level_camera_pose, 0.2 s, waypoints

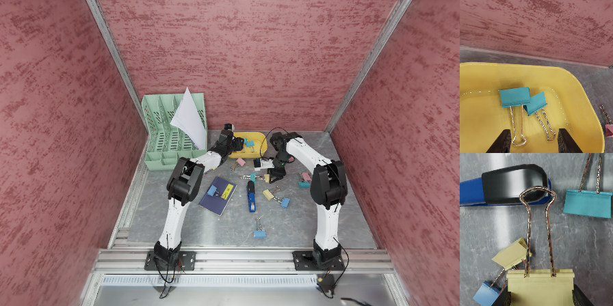R 208 801 467, -24 95 -19, 0 20 98, 48. L 60 778 685, 49 44 76, 84 -48 -26, 43. Camera 886, 1 79 61, 100 -1 0
R552700367476595481500520598048 L515695421549544576584452474043

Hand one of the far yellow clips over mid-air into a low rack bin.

R539696368452585476496525597035 L510686412563529572573448456042
